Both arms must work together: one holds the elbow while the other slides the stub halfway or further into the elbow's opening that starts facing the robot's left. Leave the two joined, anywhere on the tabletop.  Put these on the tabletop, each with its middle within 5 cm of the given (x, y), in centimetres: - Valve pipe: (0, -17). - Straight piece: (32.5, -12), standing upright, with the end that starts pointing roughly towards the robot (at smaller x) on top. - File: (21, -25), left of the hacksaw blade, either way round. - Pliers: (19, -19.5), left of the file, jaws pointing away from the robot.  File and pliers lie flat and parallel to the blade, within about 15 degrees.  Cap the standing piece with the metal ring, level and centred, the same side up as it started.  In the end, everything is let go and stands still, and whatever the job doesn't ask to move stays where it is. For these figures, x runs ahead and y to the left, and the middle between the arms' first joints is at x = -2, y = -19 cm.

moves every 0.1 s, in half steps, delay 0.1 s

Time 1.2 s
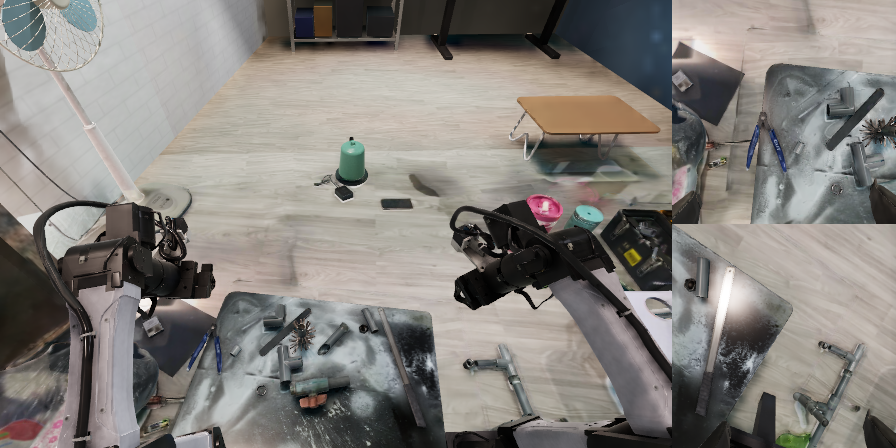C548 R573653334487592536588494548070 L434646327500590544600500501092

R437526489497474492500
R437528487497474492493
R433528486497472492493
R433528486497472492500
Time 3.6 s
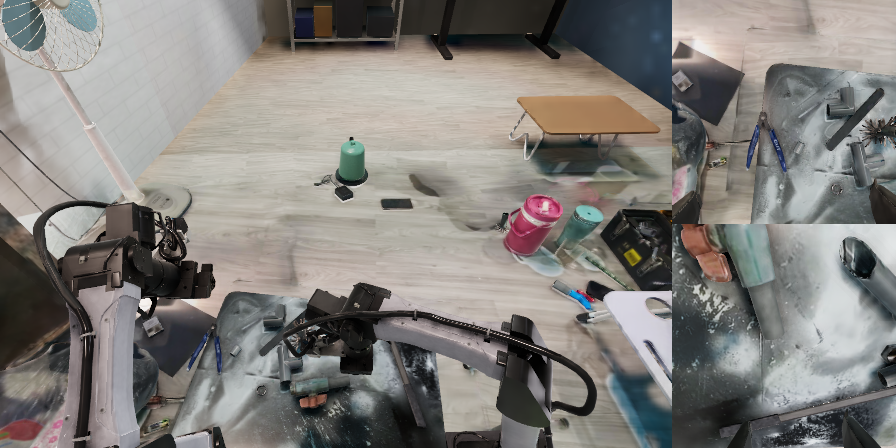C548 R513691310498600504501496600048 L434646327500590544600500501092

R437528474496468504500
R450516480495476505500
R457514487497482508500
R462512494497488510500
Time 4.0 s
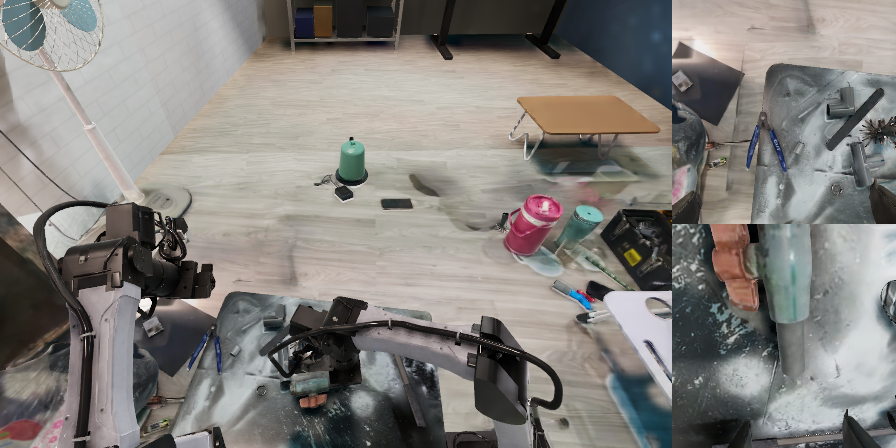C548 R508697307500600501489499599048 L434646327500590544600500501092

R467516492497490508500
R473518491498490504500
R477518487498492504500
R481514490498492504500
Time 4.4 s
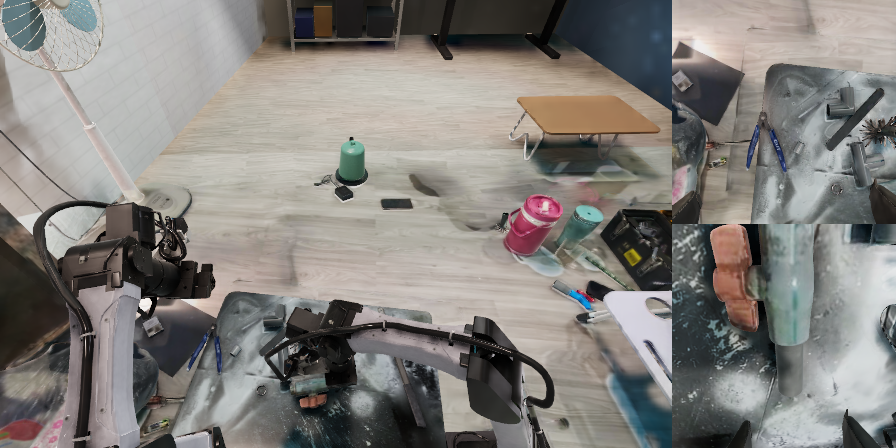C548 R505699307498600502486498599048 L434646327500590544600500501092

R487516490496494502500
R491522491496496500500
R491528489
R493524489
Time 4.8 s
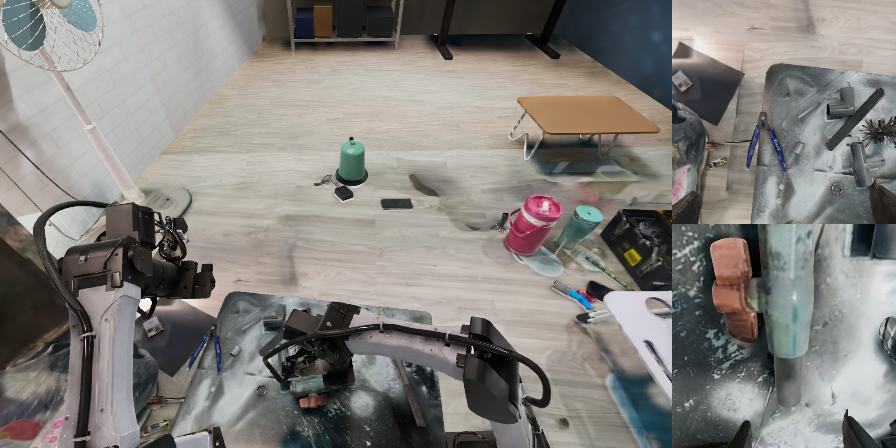C548 R504701307496600502484497599048 L434646327500590544600500501092

R495518489
R493512489
R493510489
R493510489
R493510489
R495510491
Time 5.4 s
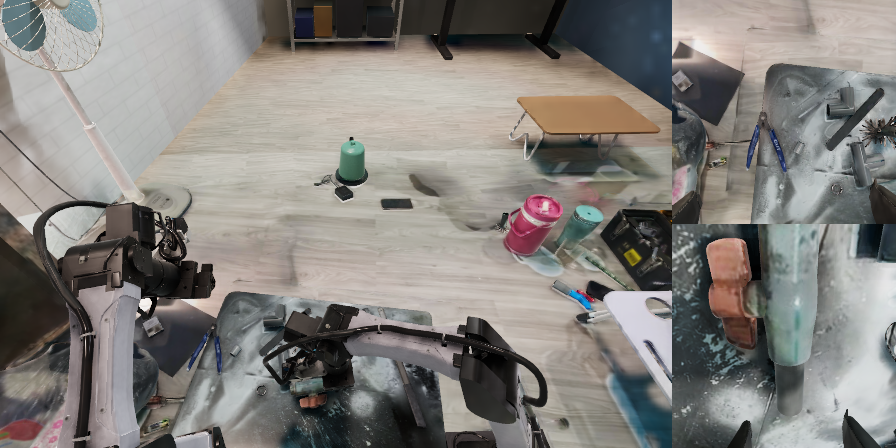C548 R503702306497600502484498599048 L434646327500590544600500501092

R497506494
R498502498
hold
hold
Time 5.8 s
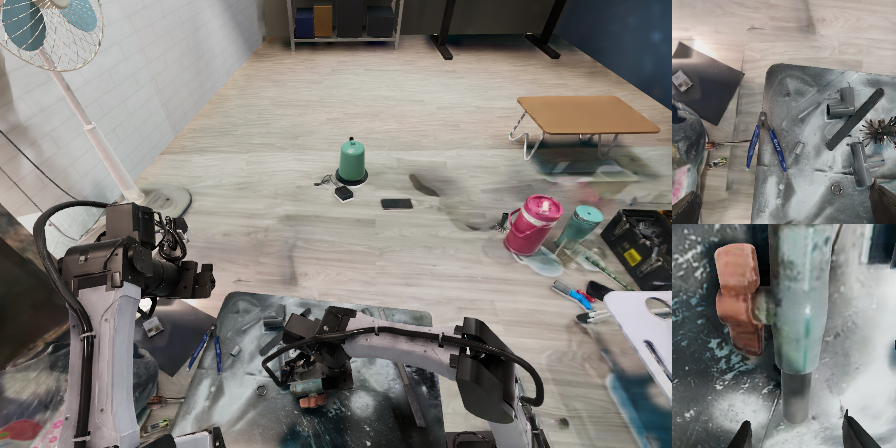C548 R503704306497600500483499599048 L434646327500590544600500501092

hold
R500518502500502502500
R502532502500504502500
R508534501
R508528503498506498500
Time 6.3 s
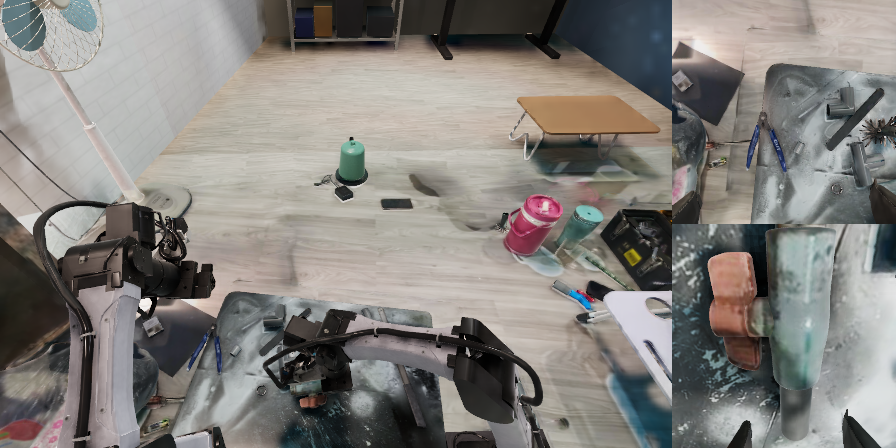C548 R502707305495600500483499599048 L434646327500590544600500501092

R504524504
R502522504
R504520504498506498500
R503518506498506498500
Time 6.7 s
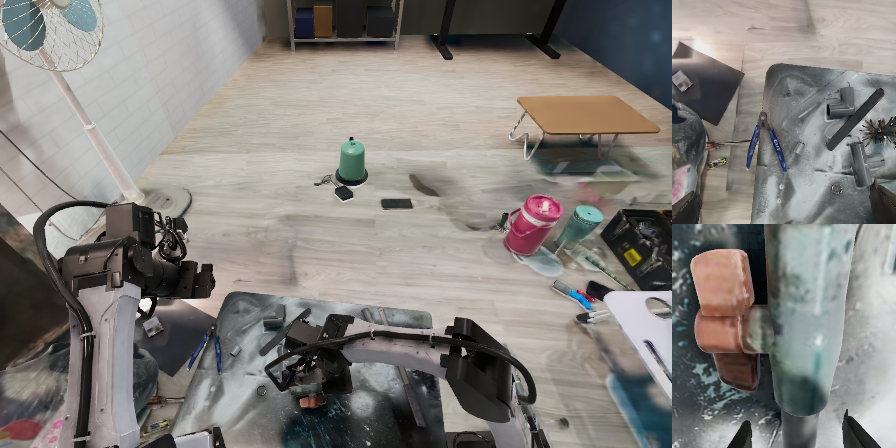C548 R503711305496600500483499599048 L434646327500590544600500501092

R503516506
R501516506
R501514506
R501510506
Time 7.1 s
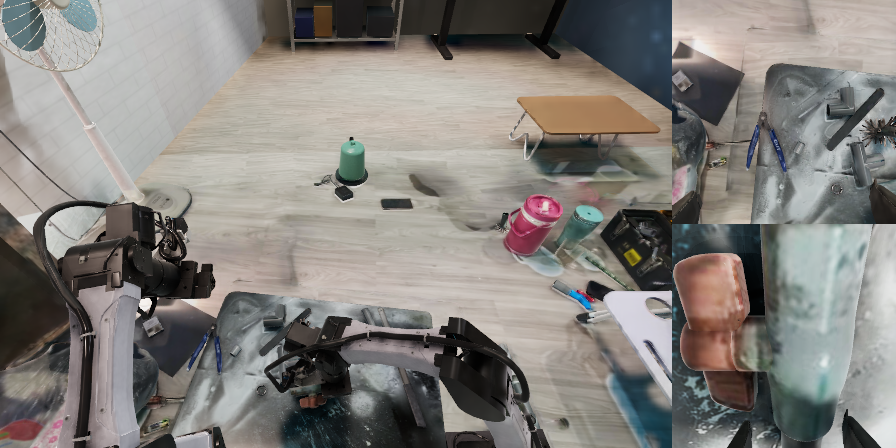C548 R502714305496600499483500599048 L434646327500590544600500501092

R503506506
R503502506
R503502506
R503502506
R504502504
hold
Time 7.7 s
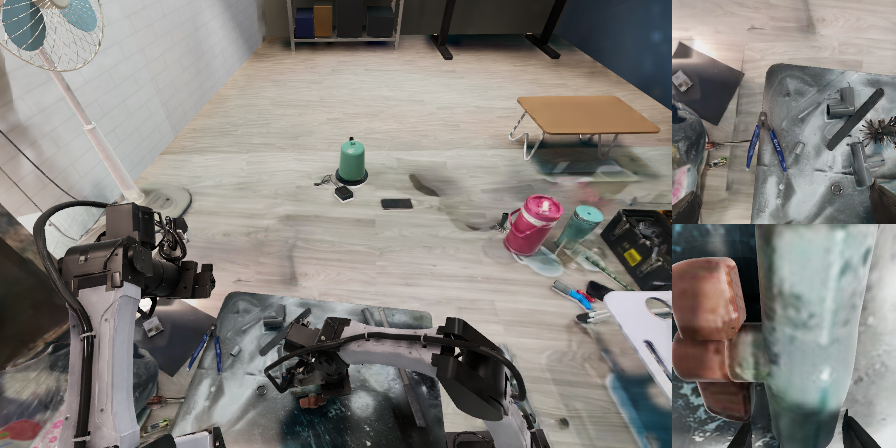C548 R502714305496600499484500599048 L434646327500590544600500501092

hold
hold
hold
R500500502500500500460
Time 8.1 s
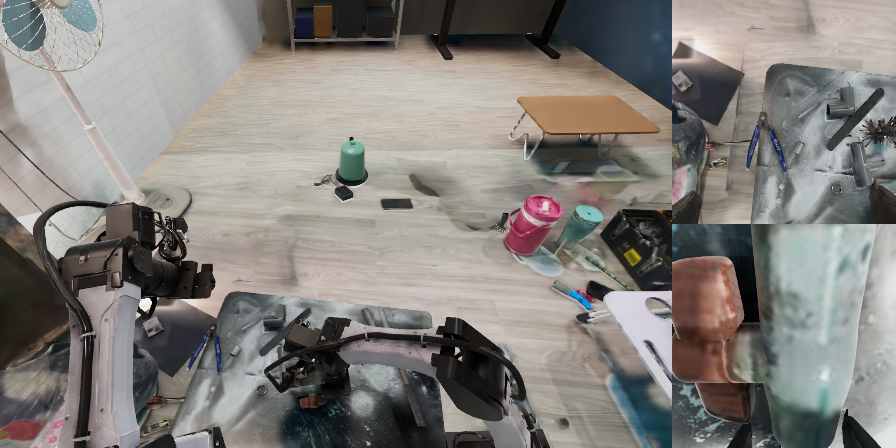C548 R502715305496600499485500599048 L434646327500590544600500501092

R502500502500500500460
R498494504502500502475
R495488505502500504478
R496470502502498504478
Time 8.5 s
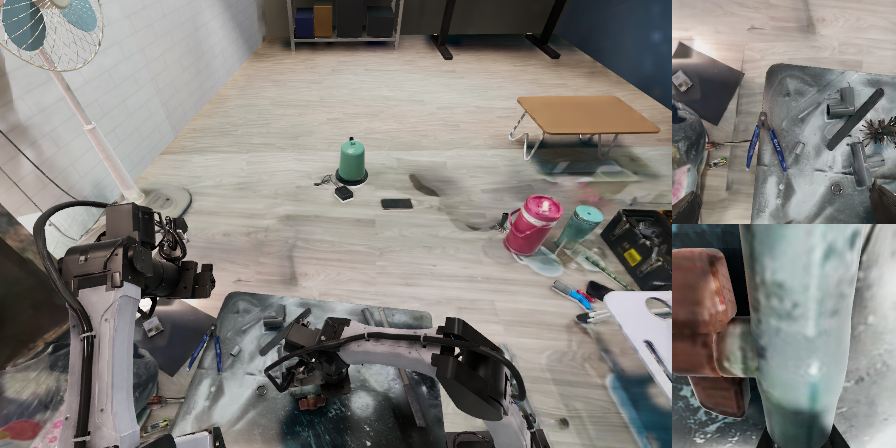C548 R502715305496600499485500599023 L434646327500590544600500501092

R496454498502496502478
R506446483502484502490
R512440469502472504490
R515440457505458509490
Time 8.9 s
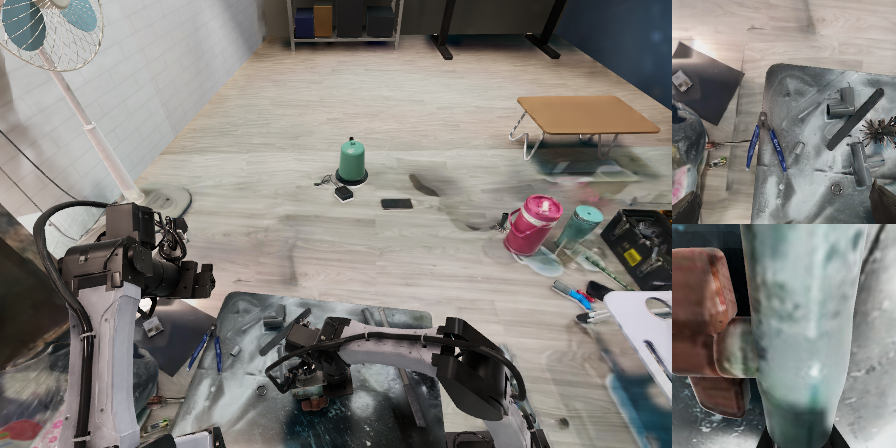C548 R504714304500600498484502599023 L434646327500590544600500501092

R520444446505446511490
R521450438505440511490
R523458438505438509490
R523460440505438511490
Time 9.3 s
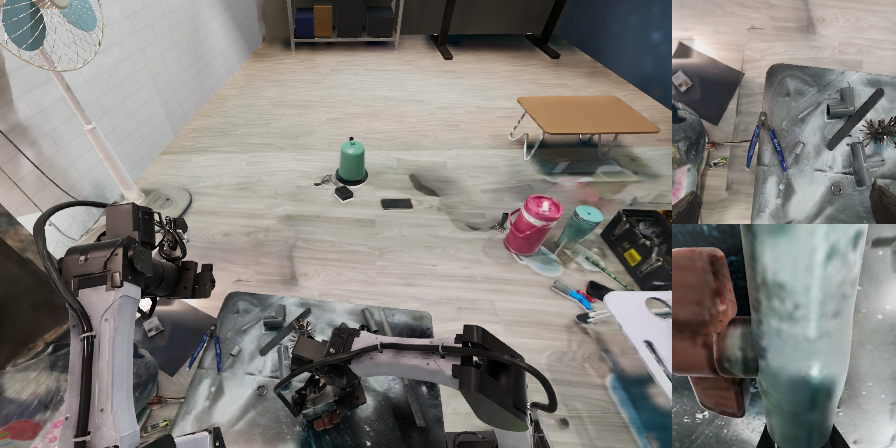C548 R510711297501600497463504593023 L434646327500590544600500501092

R521460442505438511490
R521460444505438513490
R518464446505440513490
R511466461505454511490
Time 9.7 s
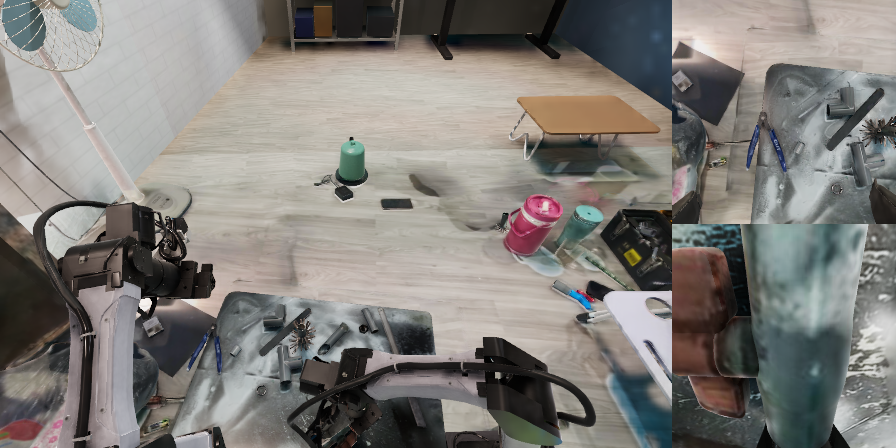C548 R515710286502600496437504577023 L434646327500590544600500501092

R503482472505464511490
R500494482505472511490
R502494484503478508490
R499492490503482508490
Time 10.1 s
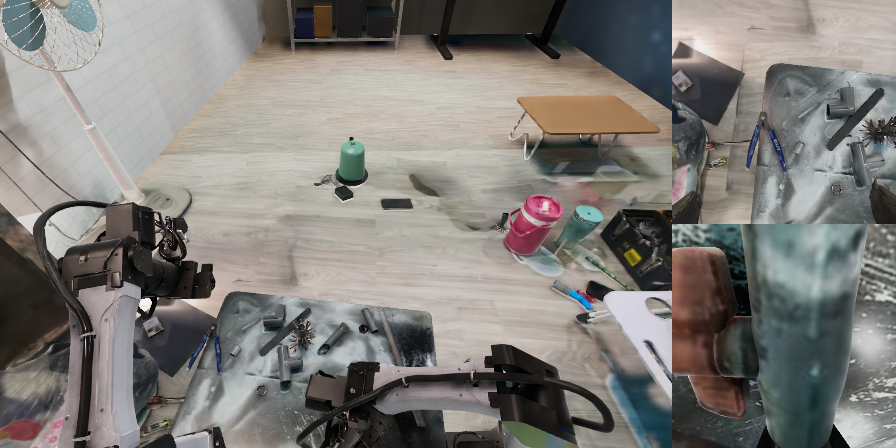C548 R517712283501600496428504570023 L434646327500590544600500501092

R493490493505486511490
R493492493503488508490
R493492493503490508490
R491492495503490508490
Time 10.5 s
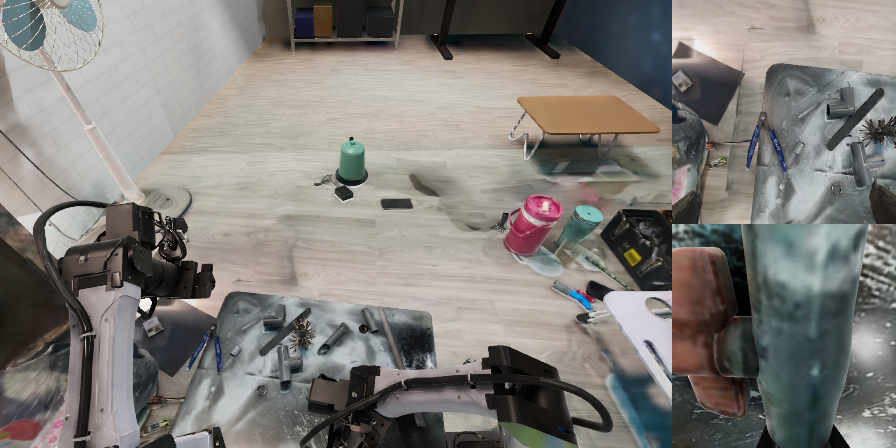C548 R517714283500600496427503568023 L434646327500590544600500501092

R493494493503490506490
R493496493503490506490
R495496493504492504490
R495496493504492504490
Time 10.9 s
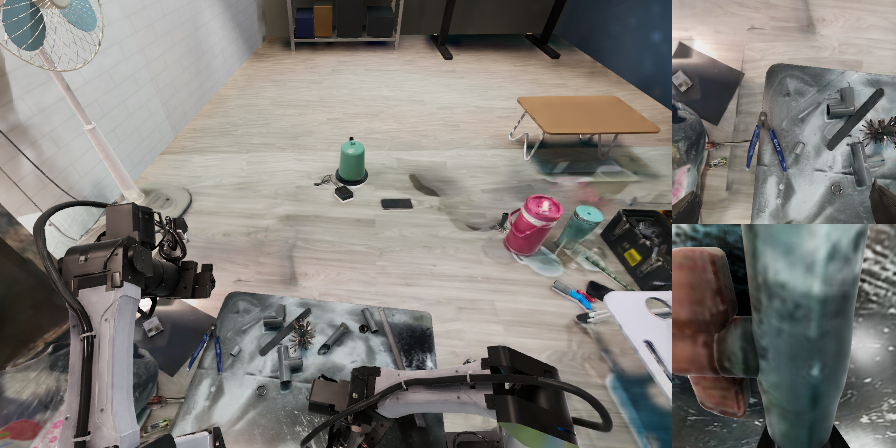C548 R517715283499600497426502568023 L434646327500590544600500501092

R497496494504492504490
R497496494504492504490
R497496494504492504490
R497496494504492502490
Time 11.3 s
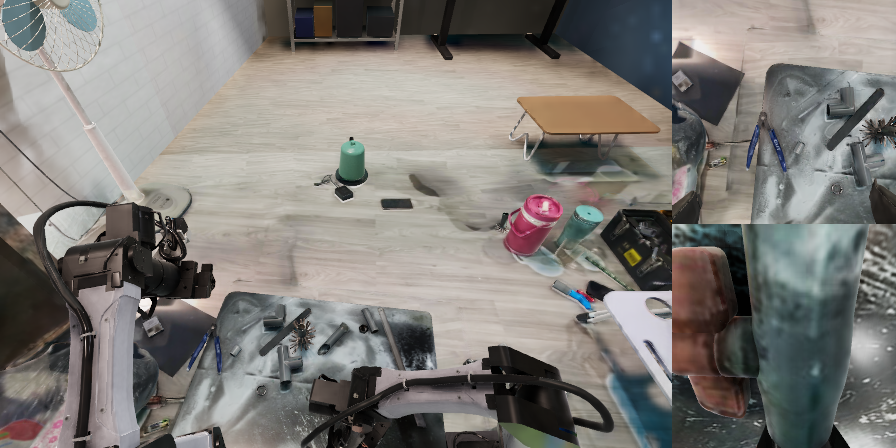C548 R516715283499600497426501567023 L434646327500590544600500501092

R497496494504492502490
R497496494504492502490
R497496494502492502490
R499496494502492502490
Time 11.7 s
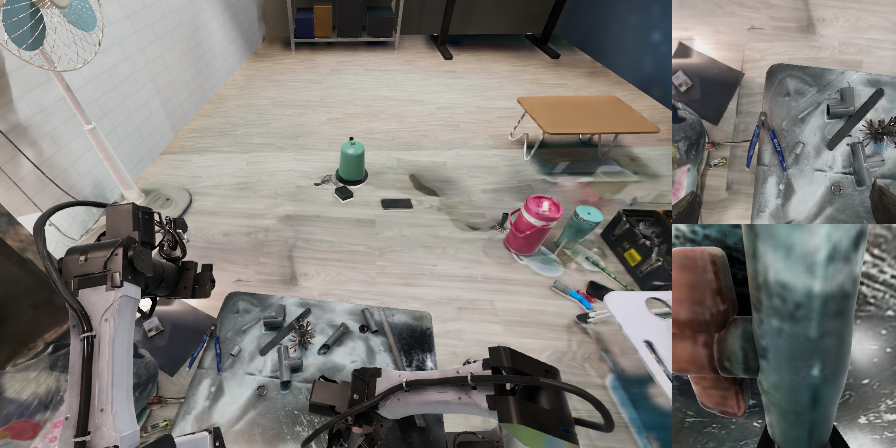C548 R516715283499600497426501567023 L434646327500590544600500501092

R499496494502494502490
R499496494
R500496496
R502496498
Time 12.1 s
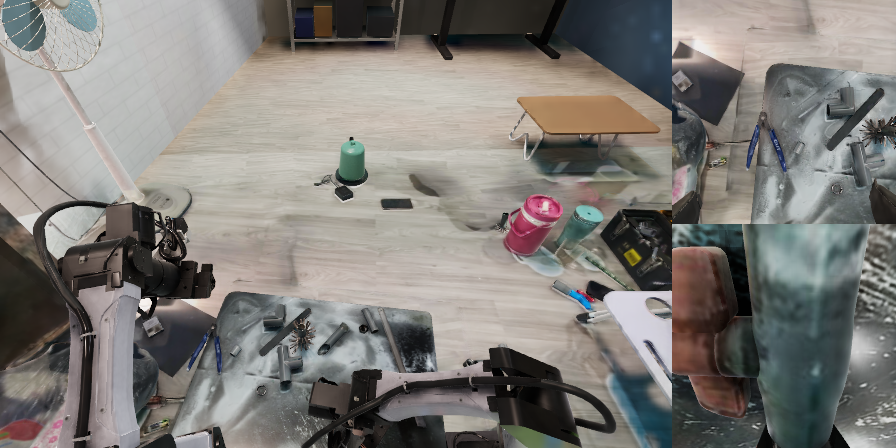C548 R516715283498600498424500566023 L434646327500590544600500501092

R502496498
R502496498
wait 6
R498496502500500502524 L511518509498500500494
R498496502500500502524 L524534517494498497494
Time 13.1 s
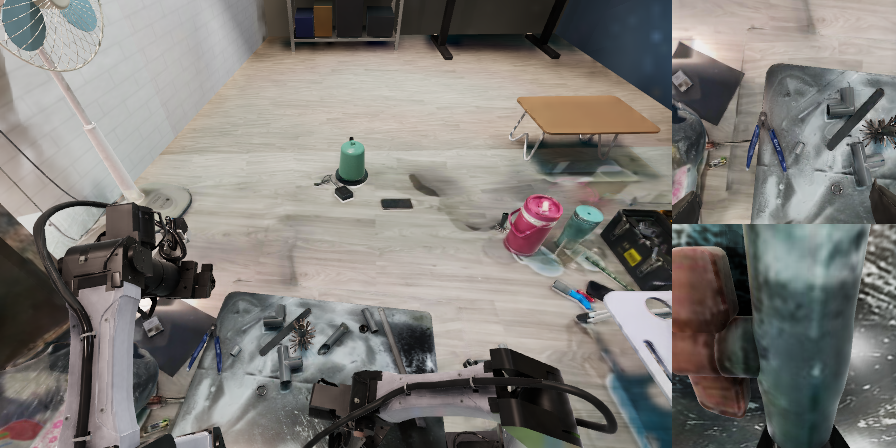C548 R516715282498600498424500565025 L434646327500590544600500501090

R498496502500500502519 L535554524492496497484
R496496502 L541564527490494497487
R496498502 L543572529488492497494
L526550519490492499500
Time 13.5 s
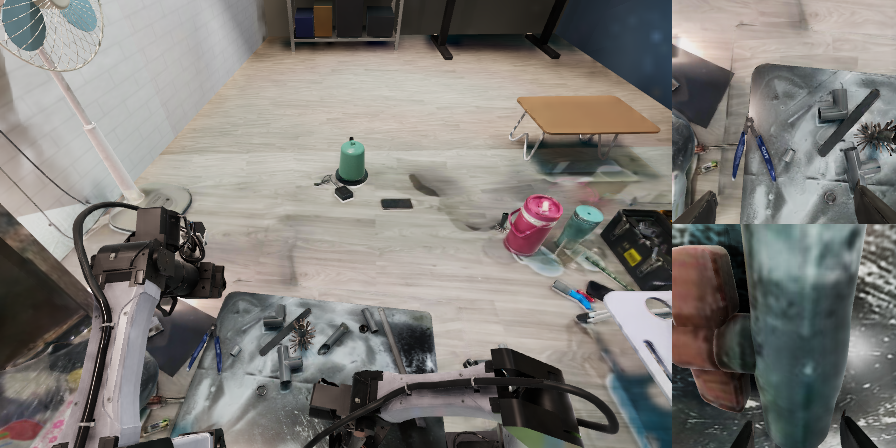C548 R516714282497600498424499565045 L440654331502591541600498499074

L526550519490492499488
L531554524494492499488
L543568529490492499494
L530554518490492501500
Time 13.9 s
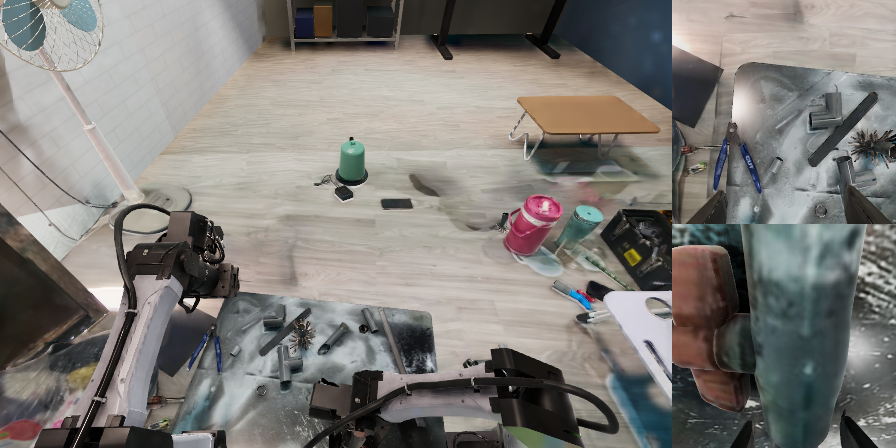C548 R516714282497600498424499565045 L446663335503593537600497500062

R496496500 L528552517492492501489
R494492499 L531554524494492501489
R490488501500500504500 L541568527492492501495
R490488503 L528556517492492501500
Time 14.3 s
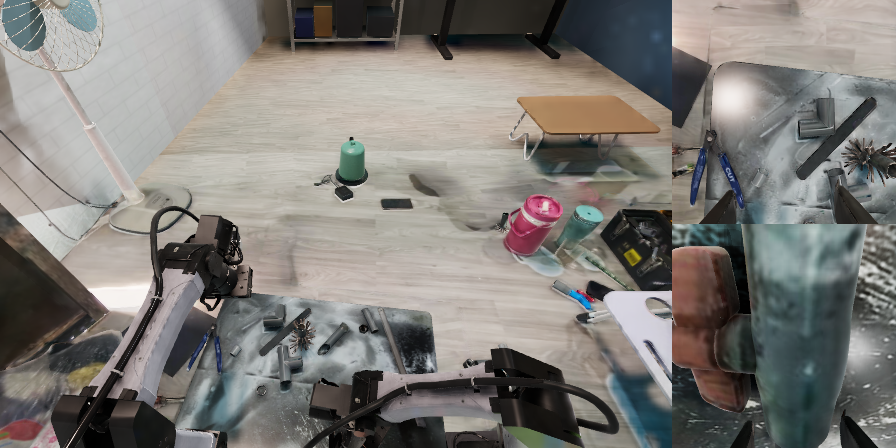C548 R516714282497600498424499565045 L452671339502594534600497501052

R488474503 L528554517492492503500
R486462502501500506500 L533554524494492503500
R479452504503500508500 L543568529492494503500
R475458505503500510500 L528556515492494503500
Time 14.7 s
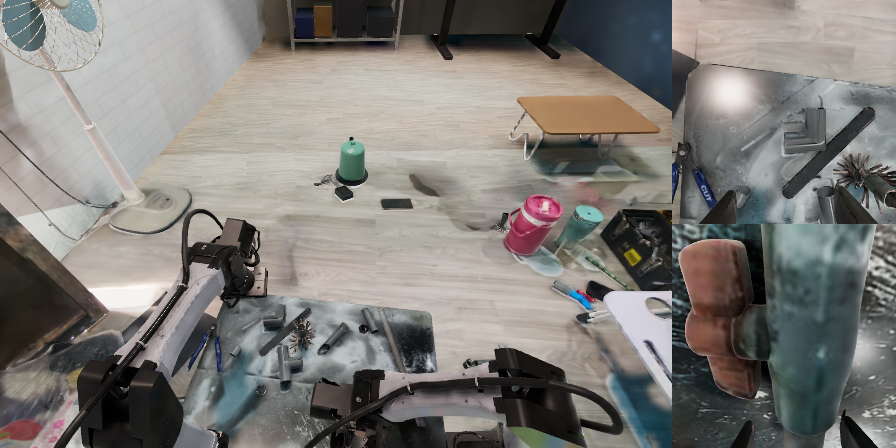C548 R517712282498600497424500564045 L458680343501595531600498502052

R481454506501502508500 L526554515493492505500
R489448507 L532556522495492505500
R489438507502504504500 L541570527493494505500
R483450506501504506500 L527554513493494505500
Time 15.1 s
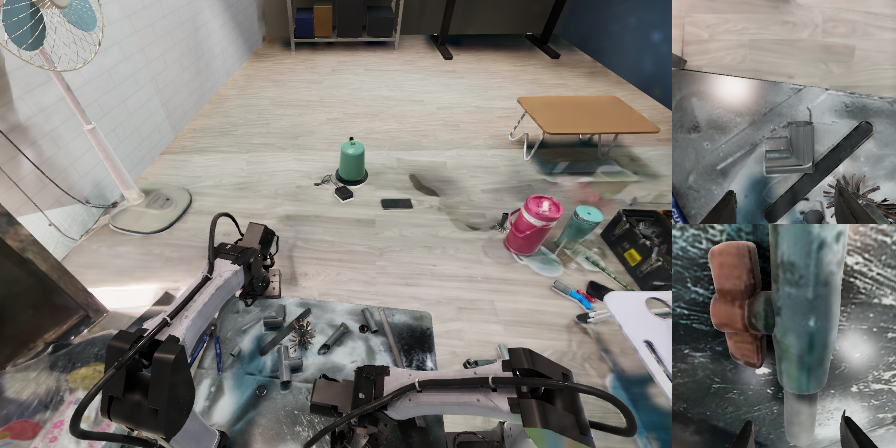C548 R517706282498600497424501564045 L464689347500596528600499503052

R478458520501514512500 L517554508495494505500
R478464532500522514500 L515558512500494504500
R476468548500536520500 L511562505498496504500
R473472557501544526500 L505558495494496503500
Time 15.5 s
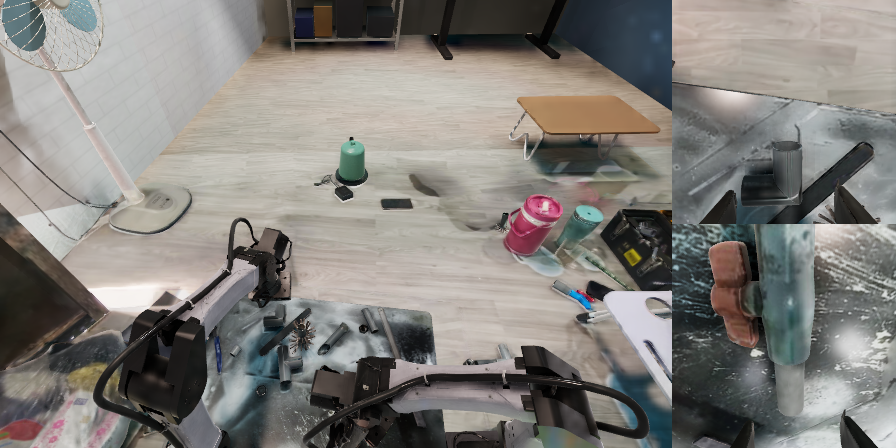C548 R516701284495600497427498568045 L468698350499596527600500505052

R473480561501550528500 L501532494
R483490560499552526500 L500514498
R497502558495552522500 L502508498
R501504559496552520500 L502508500
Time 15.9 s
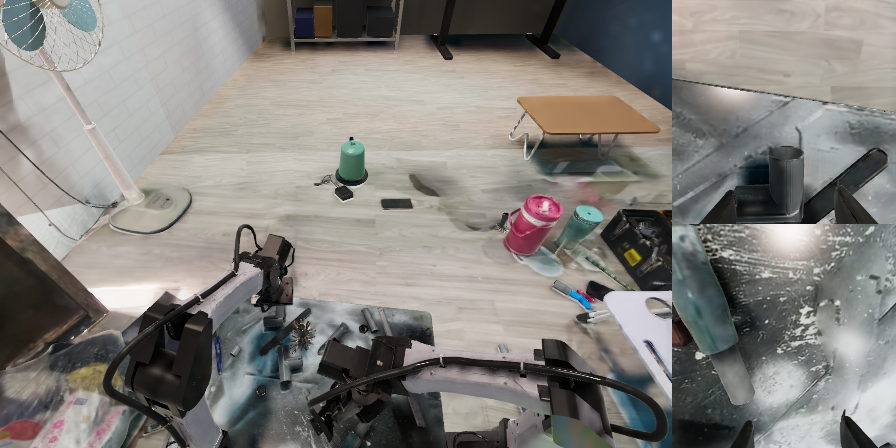C548 R511698294478598502445486582045 L468702350498597525600500505052

R503502557495552522500 L502508500
R503502557495552524500 L500508498
R507502557493552523496 L500508498
R507502557493552521500 L500506498
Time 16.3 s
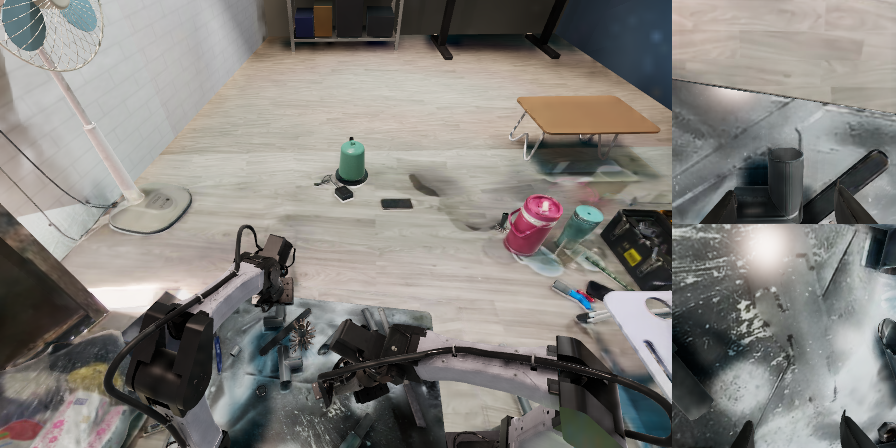C548 R511697304466594508468480593045 L468703350498597525600501506052

R509504557493552521500
R511504558493552523500
R515504558493552523500
R516502556493554523500
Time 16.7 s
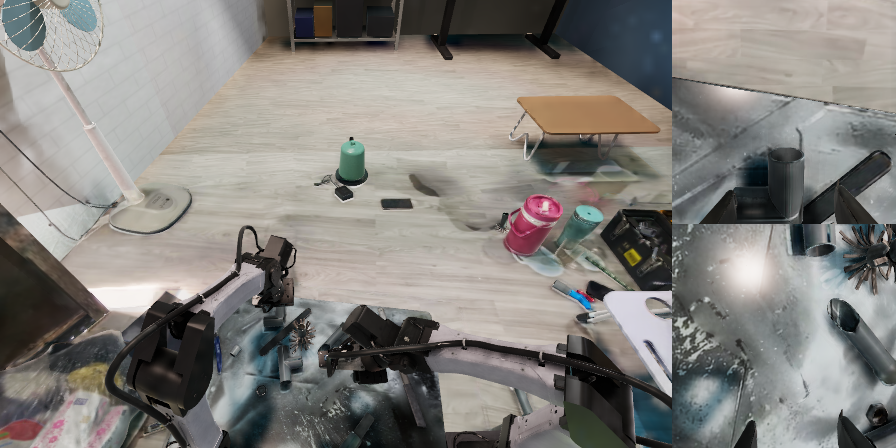C548 R511697313456588517494478597042 L468703350497597525600502506052

R516502556493554523500
R518504556493554523500
R519504559493554523500
R521504561495554524500
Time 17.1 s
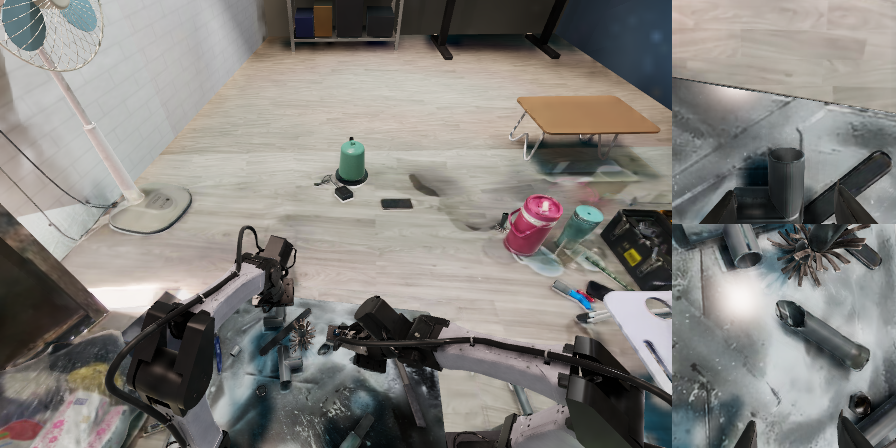C548 R512697322449582527520481596042 L468704350497597525600502506052

R523504561495556524500
R527504560495556524500
R529504560495558524500
R531504560495558524500
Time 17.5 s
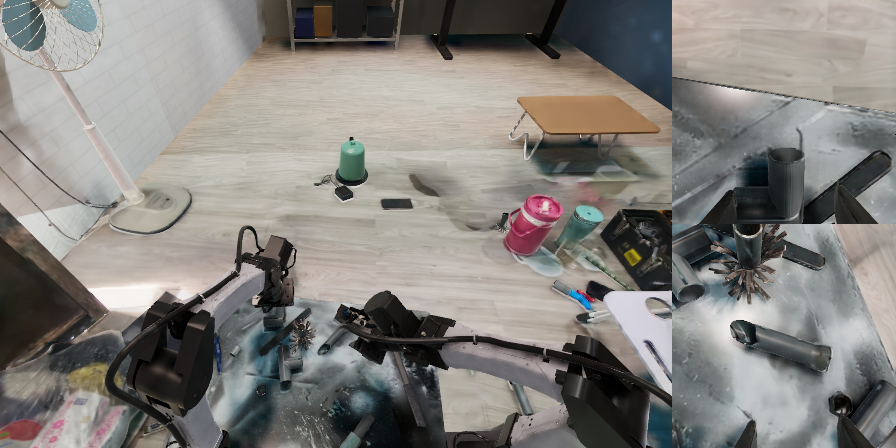C548 R513696330445575538544487589042 L468704350497597525600502506052

R531502560495558524500
R533504558495558524500
R536504557495558526500
R538508555495560526500
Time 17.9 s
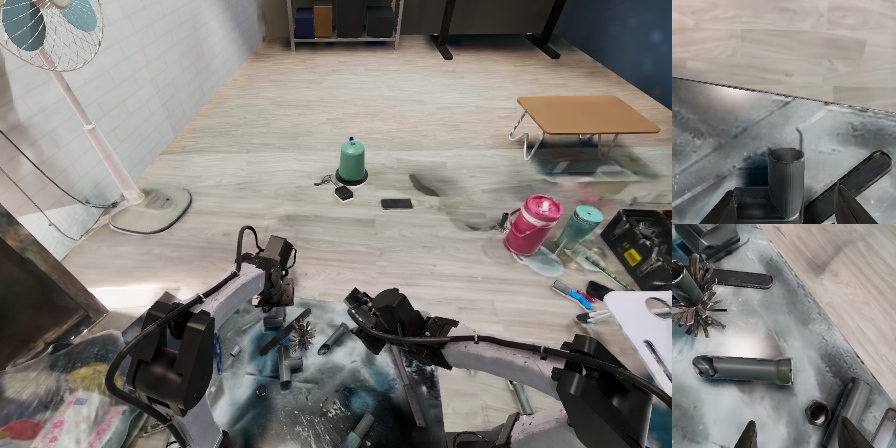C548 R516695338446566552567496574042 L468704350497597525600502506052

R540510553493560525500
R542512553493560525500
R544516551493558523500
R547522548493558521500
